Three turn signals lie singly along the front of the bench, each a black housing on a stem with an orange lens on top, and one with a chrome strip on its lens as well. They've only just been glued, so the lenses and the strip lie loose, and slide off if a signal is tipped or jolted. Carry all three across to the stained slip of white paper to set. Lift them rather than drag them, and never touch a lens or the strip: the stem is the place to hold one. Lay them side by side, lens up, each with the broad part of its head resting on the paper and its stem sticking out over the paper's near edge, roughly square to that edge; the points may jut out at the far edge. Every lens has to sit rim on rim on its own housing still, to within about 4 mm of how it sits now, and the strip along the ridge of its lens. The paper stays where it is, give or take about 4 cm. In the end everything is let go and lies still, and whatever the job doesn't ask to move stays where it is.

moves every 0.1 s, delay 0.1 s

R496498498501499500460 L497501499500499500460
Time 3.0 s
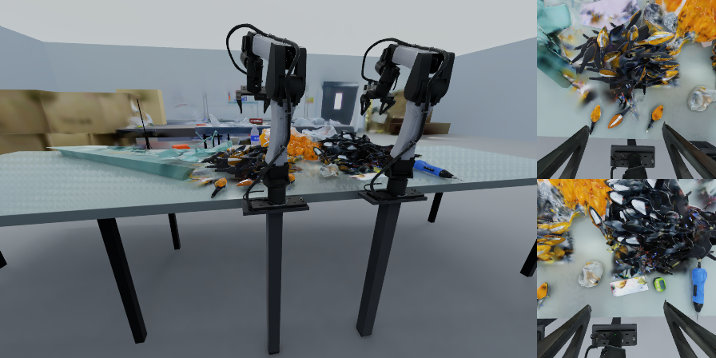C518 R619499502494588546598498518092 L482497479491587549598500519092

R492496495502498500460 L494501497500498500460
R486499492501499500481 L493502493500499500482
R482502489500501500500 L492502489
R473509484498505500500 L491509485498502500500
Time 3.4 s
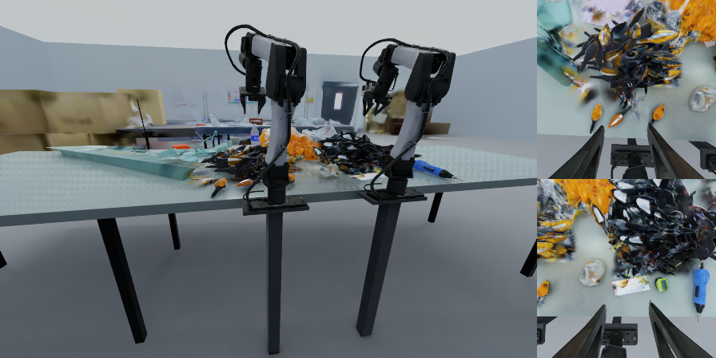C518 R615500500492589545598498521053 L480499477490588546598500522053

R466514481497508500500 L491514481496504499500
R457523477494512499500 L488522479494507498500
R453528475492515498500 L484528480492508497500
R449530474492519498500 L482529480493510498500
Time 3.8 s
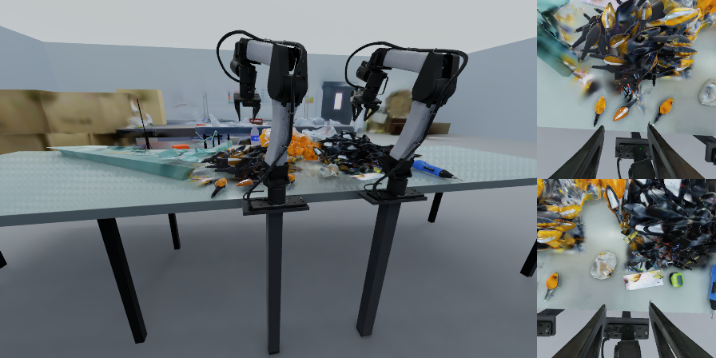C518 R598508492493593537598498522053 L474507471492592538598500521053

R448531474492521498500 L480529481493511498500
R444527476493522500500 L480531480493511498500
R441522477495523502500 L480532480493512499500
R439522476495522503500 L479531480493512499500
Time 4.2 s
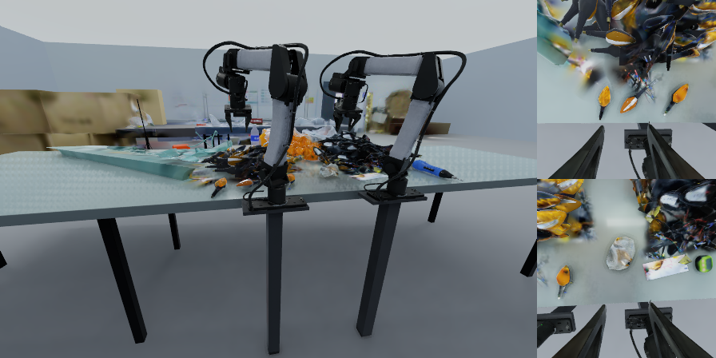C518 R578519483500597526599497511053 L467518463497596527599499515053

R436522476496522504500 L478531480493511500500
R433522476496521505500 L477532479492511500500
R431522475495520506500 L476532477492510500500
R430523473493519507500 L475532476491510501500
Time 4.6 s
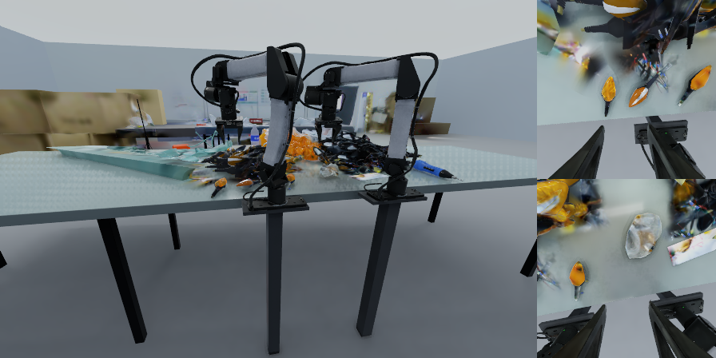C518 R557530474506598518600495496053 L460529456501598518600497507053

R429523471492518507500 L475533475490510501500
R430523469491516507500 L476532475490510501500
R430524468491515507500 L476532475490509501500
R437523471492514507500 L478531476491508501500
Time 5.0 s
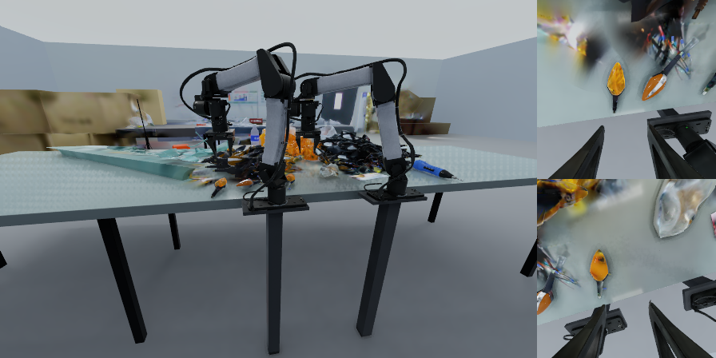C518 R535540465505600508599497483053 L452540448502600508600498499053

R443522473492513506500 L480530478491508501500
R455521479494511506500 L485528482493506501500
R463521484495509505500 L488528486495505501500
R480524488497506502500 L493526490497503500500
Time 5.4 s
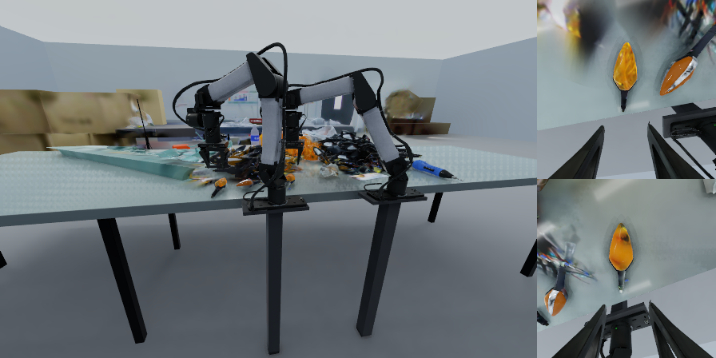C518 R521550459502600501596498473053 L447550443501600500600499493053

R490528492498504500500 L496526493498502500500
R497526494 L498523496
R501526495 L499521497
R500520500499501499500 L500515500500501499500
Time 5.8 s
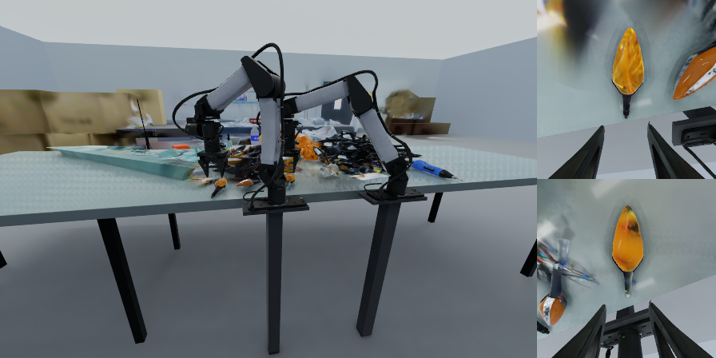C518 R518557458501600500595499470053 L446558442501600499600499491053

R501514504499502499500 L501511503500502499500
R501509504 L500506503
R500507502 L500503503
R499506502 L499502502
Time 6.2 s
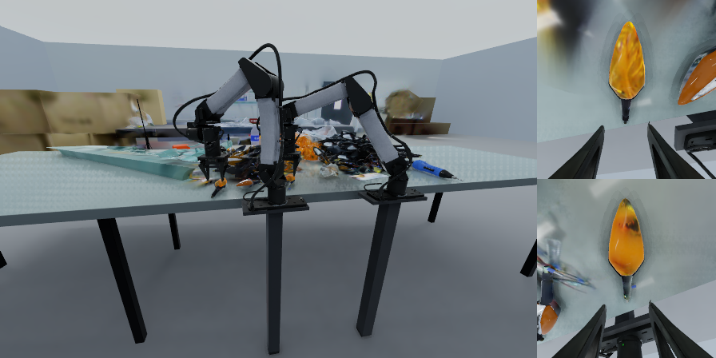C518 R519559458502600500595498470053 L447560442502600498600498491053

R499506502 L499502502
R499505502 L499502502
R499505502 L499502502
R499505502 L499502502
R499505502 L499502502
R499505502 L500501502
R499504502
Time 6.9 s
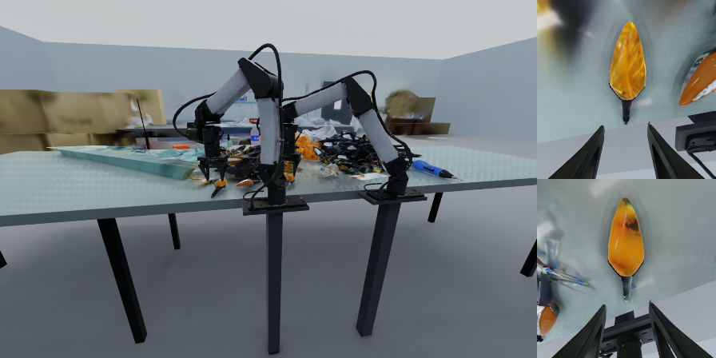C518 R519560458502600499595498470053 L446561442501600498600498491053

R499502502
R499501502
R499500502
hold
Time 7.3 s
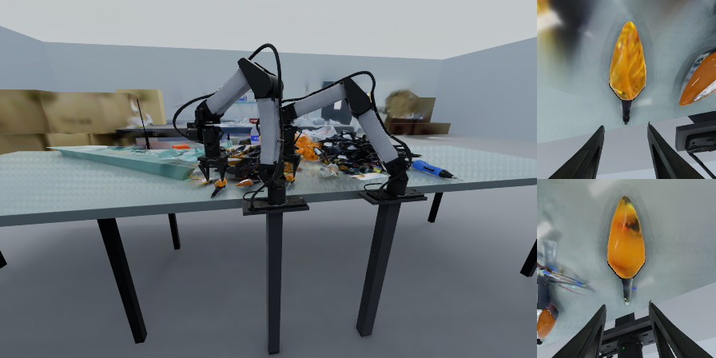C518 R519561458502600499595498469053 L446561442501600498600498490053

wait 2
R498506496500498500500 L499507496
R497512491500496500500 L497514492
R499521491500496500500 L499522491
R502527492500496499500 L500526492
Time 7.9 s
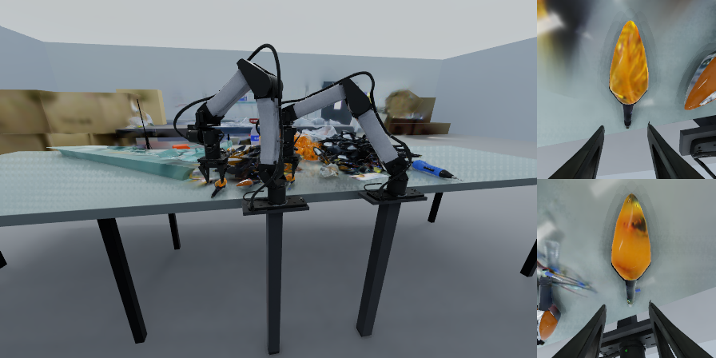C518 R517564458500600500595500469053 L446565442500600499599500488053

R503526492500497498500 L501524493
R503522492499497497500 L501520494
R503514497500498498500 L501512497500500499500
R503508501500499499500 L502507500
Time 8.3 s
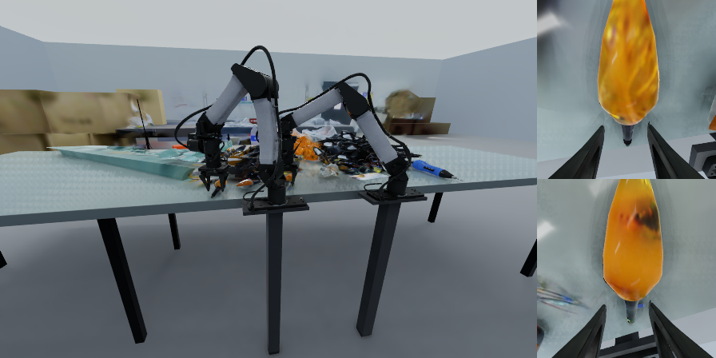C518 R518571458501600499595498469053 L446572441501600498599499488053

R503504501 L501503500
R502502498
R503502498
R503502498
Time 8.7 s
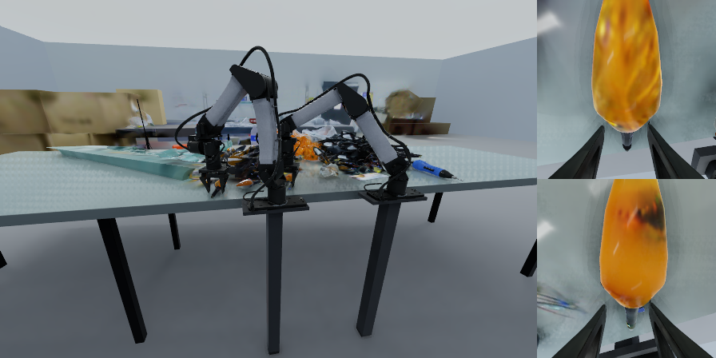C518 R518572458501600499595498469053 L446573441501600498599499487053

R502501498
R501500499
hold
hold
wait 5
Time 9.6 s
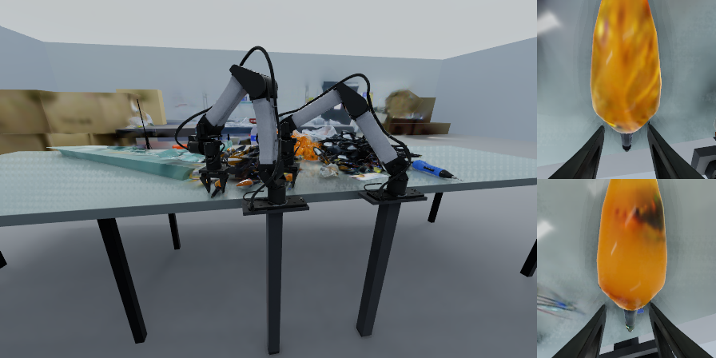C518 R518572458502600499595498470053 L446573441501600499599498487053

hold
hold
hold
hold
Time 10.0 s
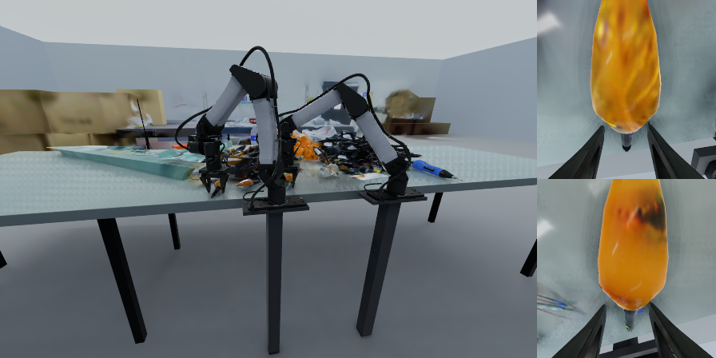C518 R518572458502600499596498471053 L446573441501600499599498487053

R501500499500500500460 L500500500500501500460
R501500499500500500460 L500500500500501500460
R501500500500500500468 L500500500500500500469
R501500500500500500481 L500500500500500500481
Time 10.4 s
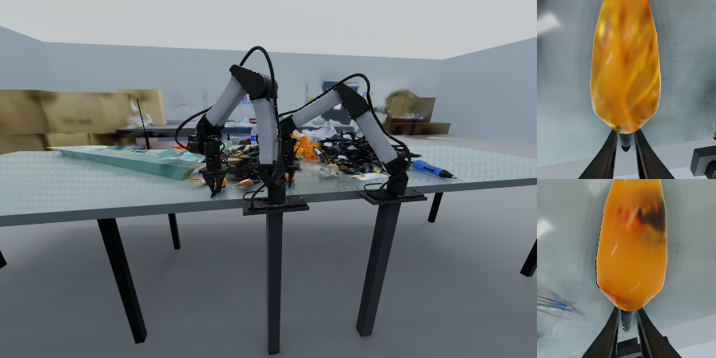C518 R518572458502600499596498471020 L446573441501600499599498487020

R500499500500500500481 L500500500500500500481
R501500499500500500481 L500500500500501500481
R500500499
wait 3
R497490501501500502490 L496492502501500502490
R492480502501500504490 L491484504502500504490
R492474502501500505490 L491477504502500504490
R490467503501500506490 L490470504502500505490
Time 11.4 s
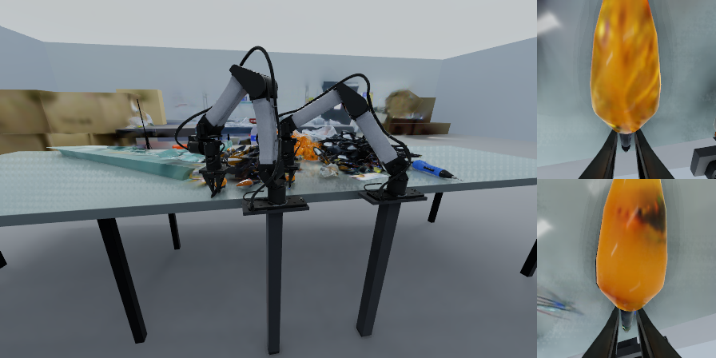C518 R519572458503600499596496471020 L447572441503600498599497487020

R490456503502500507490 L489459506503500506490
R490447503502500508490 L489451507503500507490
R502447505502498507490 L495450510504499508490
R513451507501497506490 L502452513504498508490
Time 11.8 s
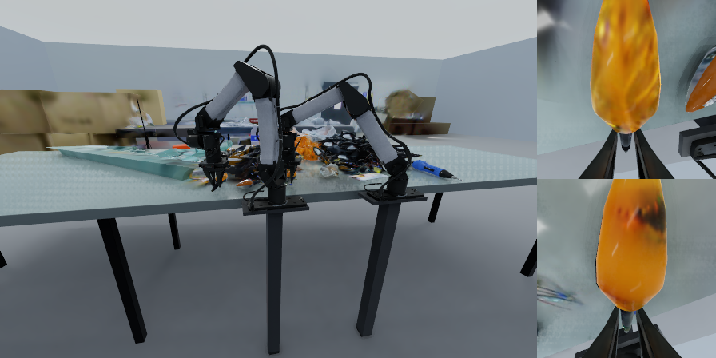C518 R521564457505600498596494471020 L448563441504600498599496488020

R528458512502494506490 L521463517503495506490
R541466518502493506490 L536472520502493504490
R557477522501490505490 L549482523502489503490
R566483525502487505490 L559490522501486502490
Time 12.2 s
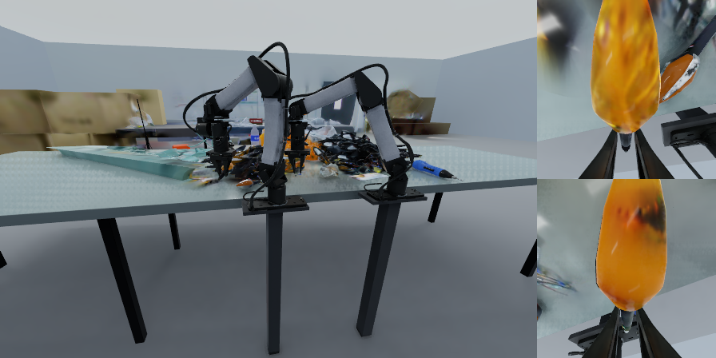C518 R535556460504600498597496477020 L459555446501600498599498489020

R573488525502485504490 L563494523501483502490
R575489525502483504490 L565494522501481502490
R577490524502482504490 L565494521501479502490
R578492523501480503490 L565494520502477501490
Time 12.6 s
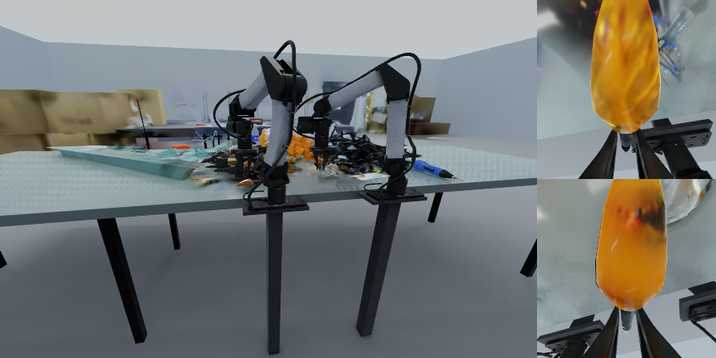C518 R563555467504600498599496487020 L482555454501600498600499495020

R577493522502479503490 L564492524503476501490
R576494522502478503490 L565490528504475501490
R576495521502477503490 L567491526504475500490
R576495521502476502490 L567491525503474500490
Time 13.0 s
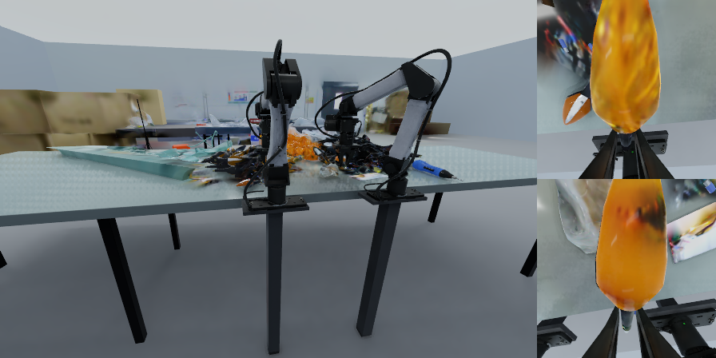C518 R590554474501600499600499498020 L505555460500600497600500507020

R576494524502474501490 L568490526504474500490
R575492528503473501490 L569489527505474500490
R576497528503472501490 L570493525505475500490
R576500529504471500490 L569497523505476499490
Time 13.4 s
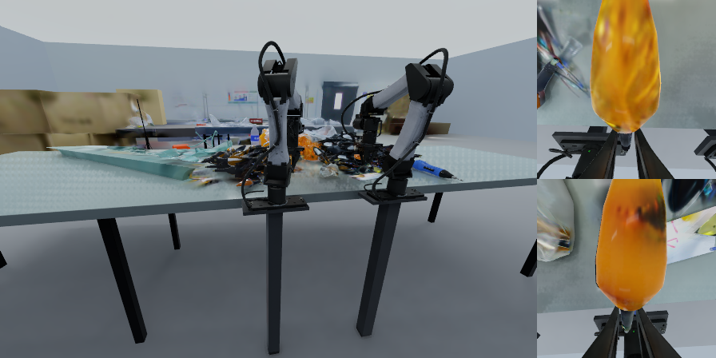C518 R618554480500600497599500511020 L528556465499600497598502522020

R569507530505473500490 L563505520504478499490
R563511529505474499490 L556510518504480499490
R546519517502479500490 L540519511502484501490
R533526509501483500490 L528525505501487502490
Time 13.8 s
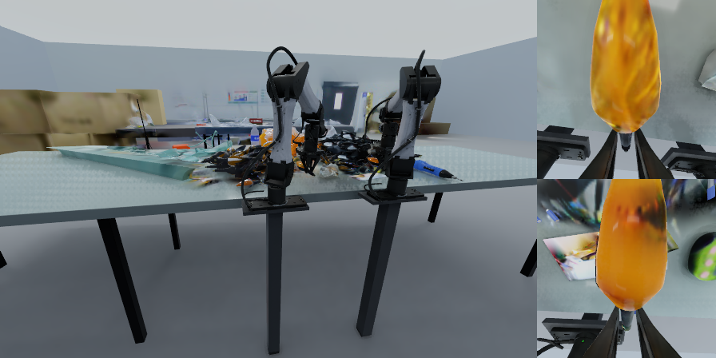C518 R639561485500600497596501529020 L547562467499600497593502536020

R519521505501488500490 L516522504501491502490
R510518500500492501490 L509519502502494501490
R505510500500495501490 L502515500501496502490
R503506501 L500512499501498502490
